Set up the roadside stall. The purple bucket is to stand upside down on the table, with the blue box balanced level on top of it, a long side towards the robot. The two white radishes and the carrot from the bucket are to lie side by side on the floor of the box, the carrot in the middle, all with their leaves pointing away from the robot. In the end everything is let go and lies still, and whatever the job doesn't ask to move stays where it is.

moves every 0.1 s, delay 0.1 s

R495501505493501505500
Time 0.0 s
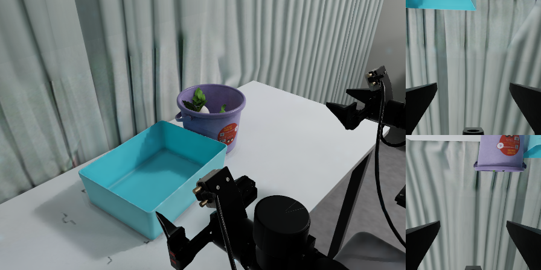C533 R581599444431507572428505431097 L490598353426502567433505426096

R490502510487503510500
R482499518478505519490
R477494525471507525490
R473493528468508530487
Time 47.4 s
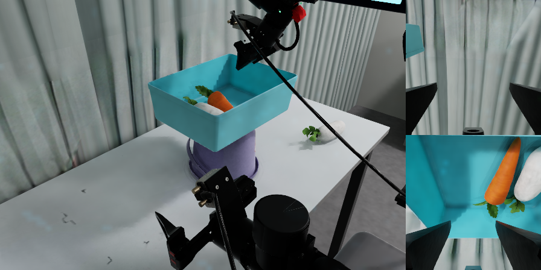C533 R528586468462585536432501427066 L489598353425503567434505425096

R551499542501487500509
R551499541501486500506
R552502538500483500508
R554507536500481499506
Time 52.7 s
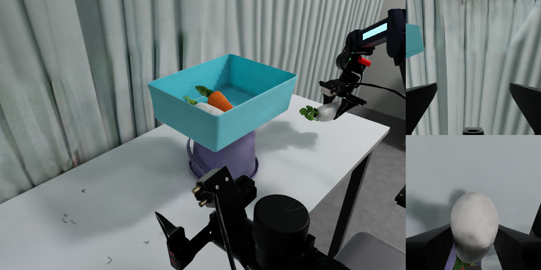C533 R600641498461589478552502415044 L489598353425503567434505425096

R455443494499533505490
R456443495499535505490
R457443496500535505490
R457443497500535505490
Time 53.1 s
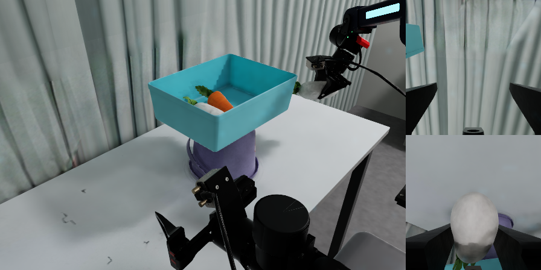C533 R586623495453588492521502402044 L489598353425503567434505425096

R458443497500535505490
R459443498500536504490
R460443498500536504490
R457446496501536504490
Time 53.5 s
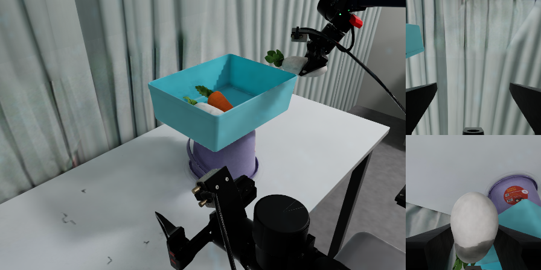C533 R570602491451586511480501402044 L489598353425503567434505425096

R456449493501535504490
R450466482501530504490
R447482474502527504490
R443497470502520503490
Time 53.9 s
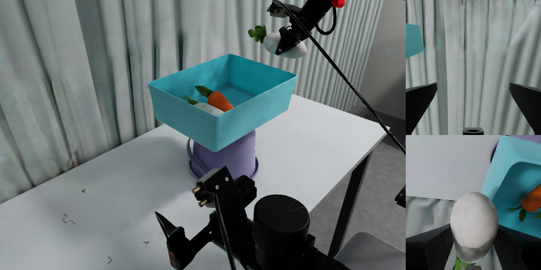C533 R549584483458585531442501419044 L489598353425503567434505425096

R441500472502515503490
R452502482501510502490
R465503488501506500490
R484500498501504500490
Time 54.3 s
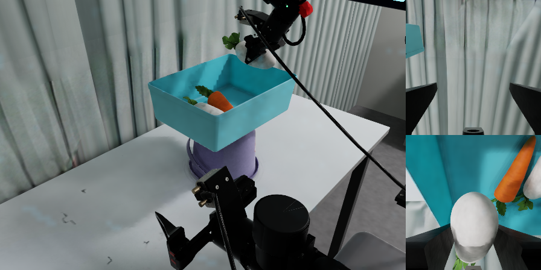C533 R529585470462585536432500427044 L489598353425503567434505425096

R495498504502503500490
R499496506502502501490
R499496507503502501490
R498497506503502501490
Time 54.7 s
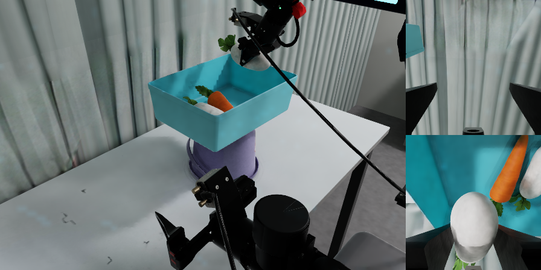C533 R527586469463586536431500428044 L489598353425503567434505425096

R498497506503501501490
R497497505
R498498503
R499499502
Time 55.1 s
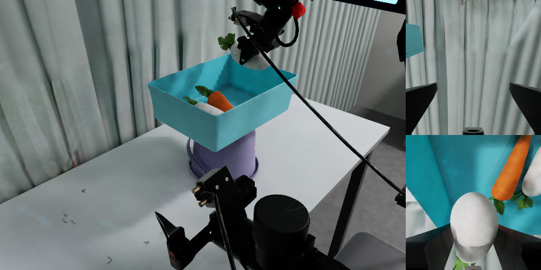C533 R526585470463585537430501429044 L489598353425503567434505425096

hold
hold
hold
R500510500500500499490
R500519499500501497490
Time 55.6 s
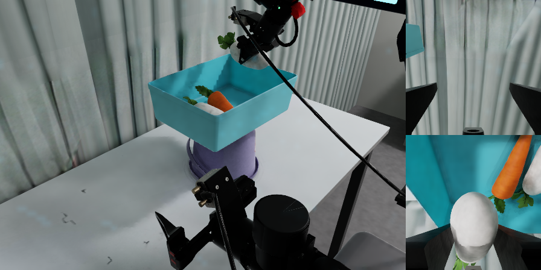C533 R526586470463585538430501429044 L489598353425503567434505425096

R500533498500501494490
R497541498501500492490
R497548498500500491490
R497549499500501491490
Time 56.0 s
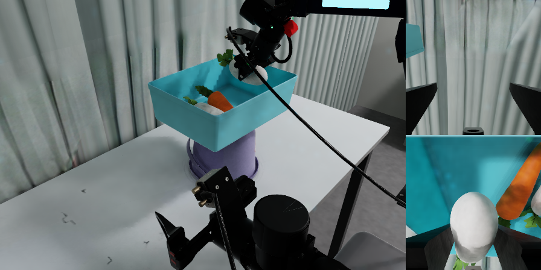C533 R526599470471588538430508429044 L489598353425503567434505425096

R498538499501501495490
R499529500
R498518500
R498512501
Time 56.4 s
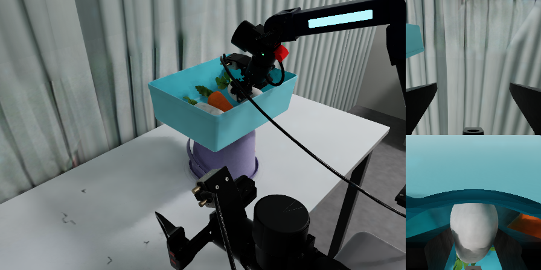C533 R526614469477589539430513430044 L489598353425503567434505425096

R498506500500500501514
R499502500500500500512
R500501499500500500509
hold
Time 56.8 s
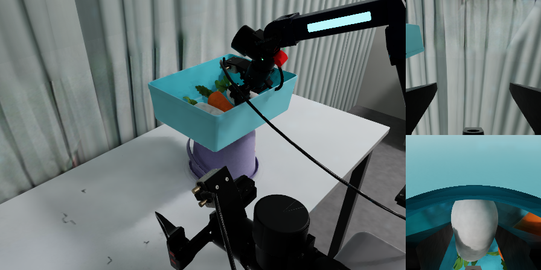C533 R526616470477589539430513430054 L489598353425503567434505425096

hold
hold
R500491499
R500481499
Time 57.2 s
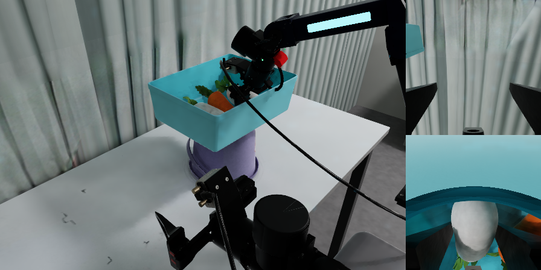C533 R526616470477589539430513430054 L489598353425503567434505425096

R503464497500500502500
R508454494500500504500
R519444487501500510500
R528443482502499515500
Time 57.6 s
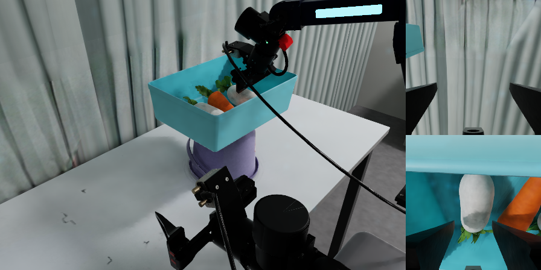C533 R527602469473587541430511430054 L489598353425503567434505425096

R543457478504499515519
R551471478506499515519
R557487478509499513529
R557494478512498513520
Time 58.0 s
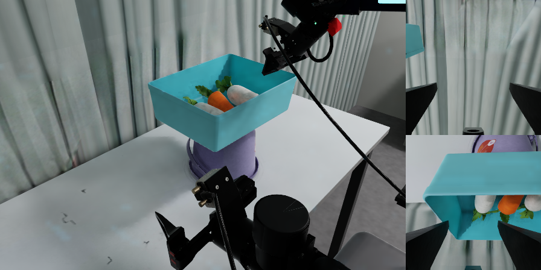C533 R543588462460580545428503431071 L489598353425503567434505425096

R550503479517498516516
R543508479521498519507
R534510481524498521500
R529509483526498523500
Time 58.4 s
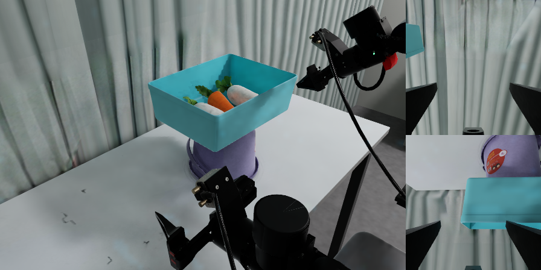C533 R566592452445558559428502431095 L489598353425503567434505425096

R527508484526499523500
R528507484526499522500
R523504487522499518500
R517503488517498514500
